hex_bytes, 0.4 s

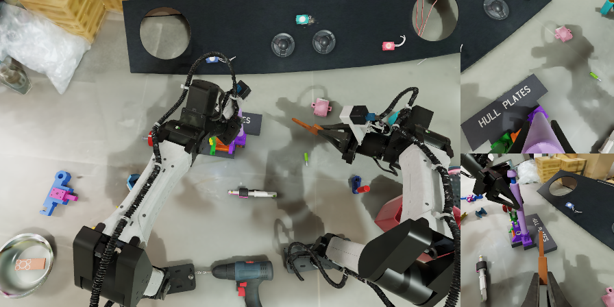R 233 601 255, -82 34 45, 49 2 87, 8. L 20 635 305, 55 69 47, 68 -5 -73, 22. Camera 829, 0 95 31, 100 0 0

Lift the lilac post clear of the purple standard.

800800800800800800FFF7F77FB8037F280E803FFF
